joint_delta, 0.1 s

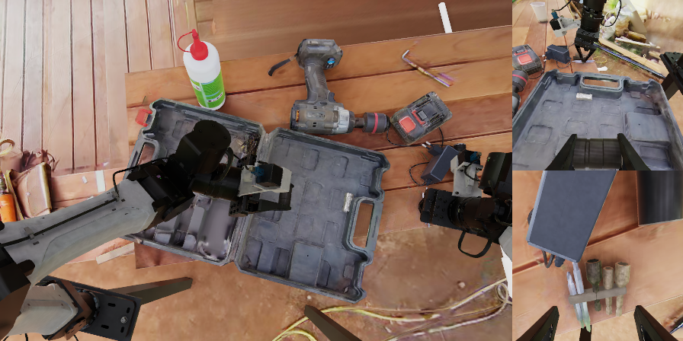R joints -7 102 61 -37 -1 -8, 347 -351 30, 21 0 -98, 0 -100 0, 72. L joints -34 98 50 13 47 26, 282 -27 140, 6 -92 -39, -100 -7 2, 38. Camera 157 -1 769, 25 5 -97, 22 -98 0

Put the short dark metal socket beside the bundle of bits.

R518349464492486524470 L500500500500500500485
